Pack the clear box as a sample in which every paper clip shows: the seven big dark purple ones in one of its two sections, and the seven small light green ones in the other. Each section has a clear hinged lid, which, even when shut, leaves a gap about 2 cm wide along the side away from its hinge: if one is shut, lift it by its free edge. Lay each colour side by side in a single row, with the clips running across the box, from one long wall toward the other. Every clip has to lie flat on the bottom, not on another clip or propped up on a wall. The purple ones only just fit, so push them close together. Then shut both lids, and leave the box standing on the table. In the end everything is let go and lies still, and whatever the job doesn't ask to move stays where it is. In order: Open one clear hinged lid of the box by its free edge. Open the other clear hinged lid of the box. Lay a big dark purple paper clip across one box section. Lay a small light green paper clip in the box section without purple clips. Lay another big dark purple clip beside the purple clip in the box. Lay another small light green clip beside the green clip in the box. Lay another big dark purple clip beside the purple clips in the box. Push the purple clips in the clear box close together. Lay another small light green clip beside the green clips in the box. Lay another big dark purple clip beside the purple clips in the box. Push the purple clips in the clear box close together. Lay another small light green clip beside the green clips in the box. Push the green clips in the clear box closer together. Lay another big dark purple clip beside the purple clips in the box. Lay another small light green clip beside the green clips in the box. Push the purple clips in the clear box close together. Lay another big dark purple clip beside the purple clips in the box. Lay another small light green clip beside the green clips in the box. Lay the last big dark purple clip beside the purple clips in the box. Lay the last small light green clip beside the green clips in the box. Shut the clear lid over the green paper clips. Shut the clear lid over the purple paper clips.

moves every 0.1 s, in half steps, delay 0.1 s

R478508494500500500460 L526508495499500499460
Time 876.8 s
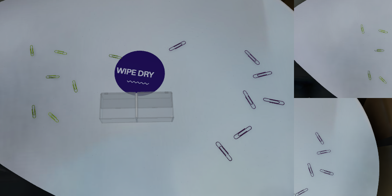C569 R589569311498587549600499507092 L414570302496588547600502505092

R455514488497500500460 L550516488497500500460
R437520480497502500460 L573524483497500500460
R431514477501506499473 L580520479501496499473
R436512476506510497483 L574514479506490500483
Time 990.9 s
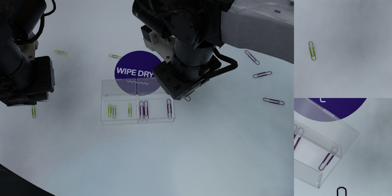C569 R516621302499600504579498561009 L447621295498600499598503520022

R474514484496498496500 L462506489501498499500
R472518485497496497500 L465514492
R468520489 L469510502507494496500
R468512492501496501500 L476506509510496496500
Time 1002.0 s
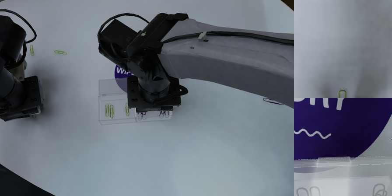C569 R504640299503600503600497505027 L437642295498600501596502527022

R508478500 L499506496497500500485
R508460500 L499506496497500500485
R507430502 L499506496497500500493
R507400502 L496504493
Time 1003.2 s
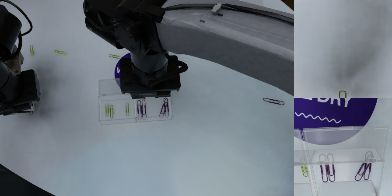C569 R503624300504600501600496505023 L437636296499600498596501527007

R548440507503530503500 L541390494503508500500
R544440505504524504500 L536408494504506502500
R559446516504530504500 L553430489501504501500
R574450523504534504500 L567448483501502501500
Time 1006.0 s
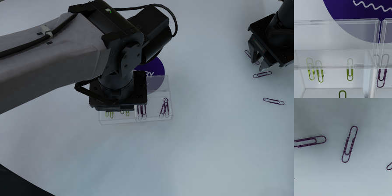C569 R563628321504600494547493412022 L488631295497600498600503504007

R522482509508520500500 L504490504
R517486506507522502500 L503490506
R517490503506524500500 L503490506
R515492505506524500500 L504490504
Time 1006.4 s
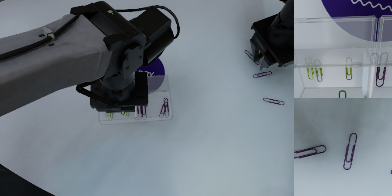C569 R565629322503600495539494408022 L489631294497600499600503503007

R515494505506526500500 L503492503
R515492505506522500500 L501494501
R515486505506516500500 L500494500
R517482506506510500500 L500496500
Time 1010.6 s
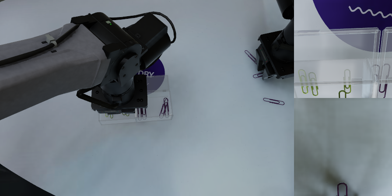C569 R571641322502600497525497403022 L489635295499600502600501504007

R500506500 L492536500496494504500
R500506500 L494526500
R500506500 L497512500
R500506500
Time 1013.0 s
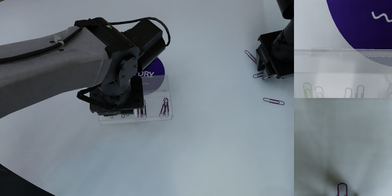C569 R571641322502600497525497403022 L486640296497600499600503508008

R500506500 L494494494
R501506501 L496502493
R500506500 L500500497501506499500
R500506500 L504500502503506497500
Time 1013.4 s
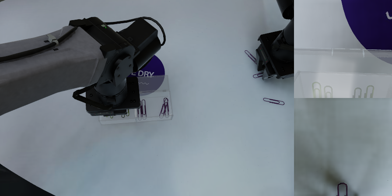C569 R571641322502600497525497403022 L485640295496600498600504509000

R501506501 L506506503504506496500
R500506500 L506508503504506496500
R499506501 L504510502503506497500
R500506500 L506510503503506497500
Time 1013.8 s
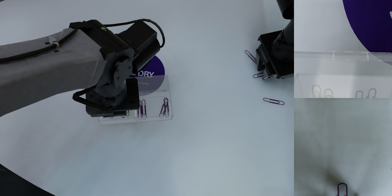C569 R571641322502600497525497403022 L484641295496600498600504509000

R500506500 L506510503503506497500
R500506500 L506510503503506497500
R500506500 L504510502503506497500
R500506500 L504508502503506497500
R500506500 L504508502503506497500
R500506500 L504510502503506497500
R500506500 L504508502
R500506500 L504508502
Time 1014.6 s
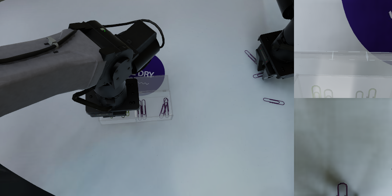C569 R571641322502600497525497403022 L484641295497600499600503508000

R501506501 L504508502
R500506500 L504508502
R500506500 L504508502
R500506500 L504508502
R500506500 L504508502
R501506501 L504504502
R500506500 L506498503
R500506500 L507500502501504499515
R500506500 L508500503501504499515
R500506500 L510500502500504497527
R500506500 L511502503500504497516
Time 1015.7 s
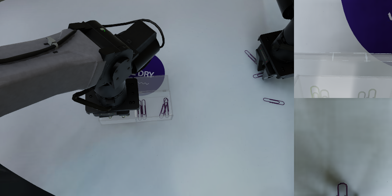C569 R571641322502600497525497403022 L484641295497600499600503508018

R500506500 L513502502500504497509
R500506500 L513502502
R500506500500498500485 L513500502500502497494
R500504500500498500485 L511498503500502497493
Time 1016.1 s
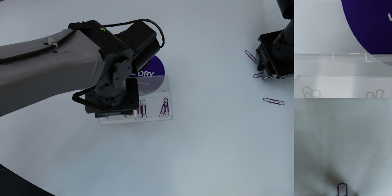C569 R571641322502600497525497403018 L484641296497600500600503508029

R500504503500500500493 L510480502
R500504503 L507462502
R500490503 L506432500
R500478503 L500410494
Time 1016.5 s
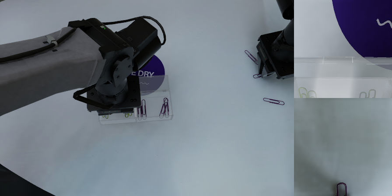C569 R571641321502600497526496403009 L486639297498600501600502508024

R500476503 L493418487
R500444503 L489408483
R500410503 L485400478
R483390497501492499500 L488400478
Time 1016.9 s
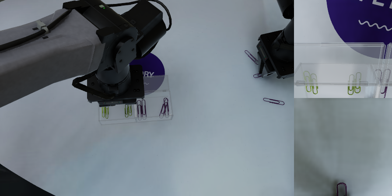C569 R571639322502600497526496403009 L487631299498600501600502508024

R466384482500486500500 L488410478
R463398469499484499500 L485428476
R444414459496480498500 L475450485496490501500
R435428455496480498500 L470464495496480501500
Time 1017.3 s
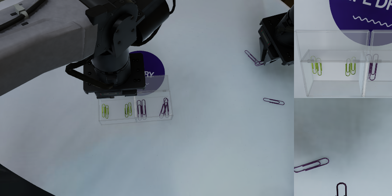C569 R567628323502600499531498405009 L488622299498600501600502508024

R426432454499482499500 L467470503497470500500
R422440456500484500500 L457472519499462499500
R420446457503486500500 L451476530499458499500
R427454461503488500500 L451478533499458499500
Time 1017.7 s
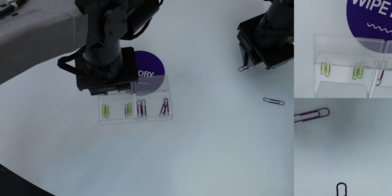C569 R554624318503600497544496410009 L483622301497600500598503519024

R425458461503488500500 L454480536499458499500
R424458464503488500500 L457484536499458499500
R426462466503490500500 L458488534497460500500
R426468466500490500500 L455492534496460501500
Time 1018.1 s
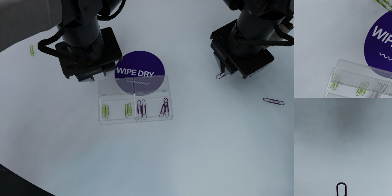C569 R541622313503600499554497416009 L476620309499600502593501538024

R426474463499490499500 L454494536493460501500
R430480464497490497500 L457492533493460501500
R427484461496488496500 L455492531493460501500
R427484461496488496500 L453492529493458501500
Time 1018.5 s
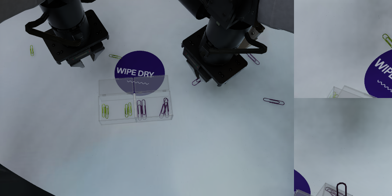C569 R528621309502600501562499421009 L470620318499600502584500554024

R430482464496488496500 L456492526493460501500
R430488462496488496500 L454492527493460501500
R430494462496488496500 L454492527490460501500
R432500460497488494500 L456492526490460501500
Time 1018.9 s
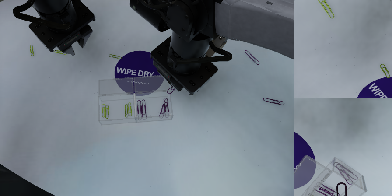C569 R514621304502600501569499428009 L464620325499600503573499569024

R440510463497486494500 L450500531490456501500
R451516469497486494500 L450506529490454501500
R467512479499488496500 L454508522490460501500
R479512490501488499500 L464516512490460501500
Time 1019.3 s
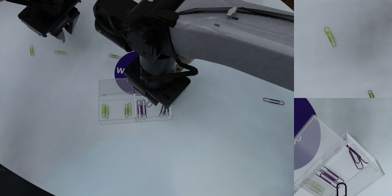C569 R505626299504600499576496435009 L456621334499600503558499582024

R486508497501486501500 L473518504492464500500
R490508501503484503500 L480520502492466500500
R494514497501484501500 L484516504494468500500
R499512496501488499500 L489516503496470498500
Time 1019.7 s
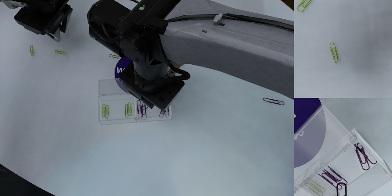C569 R503628299503600500579497439009 L452625336498600500545501589024

R499506496500494497500 L494514503499472499500
R497500497 L496516501499472499500
R499500496 L497522497497472500500
R499496496 L496526493496472498500
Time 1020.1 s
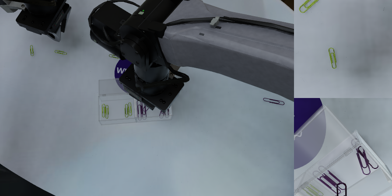C569 R503629299504600500581497441009 L452626338498600500535500594024

R499494496 L495526491494476500500
R499494496 L495520491494482500500
R497494497 L496514493494488500500
R499496499 L496512490494490500500
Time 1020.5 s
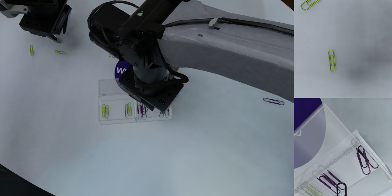C569 R503630298504600500581497442009 L452628338499600501527500596024

R500496500 L495512489494492500500
R501496501 L496510490494494500500
R501496499 L496506493496496498500
R503498497 L499502496
